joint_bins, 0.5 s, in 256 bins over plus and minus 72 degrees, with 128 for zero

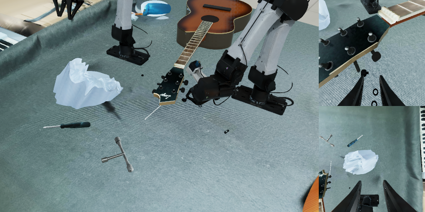R joints -12 77 97 -84 -6 -11, 275 -350 298, 45 1 -89, 1 -100 -1, 48. L joints -29 85 30 -23 50 76, 131 89 32, -26 -73 -63, -93 35 -2, 36. Camera 927 421 716, -65 -39 -66, -52 85 1

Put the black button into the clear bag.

128 128 128 128 128 128 133 123 136 128 136 126 120 99
